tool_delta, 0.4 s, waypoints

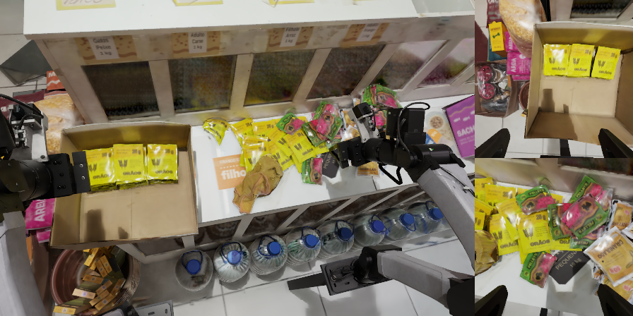R 376 643 385, -21 80 56, 93 -1 37, 92. L -272 505 205, -11 88 46, 97 1 23, 92. Camera 815, 10 89 45, 99 -11 0

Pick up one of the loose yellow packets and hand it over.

R476461593513519483500
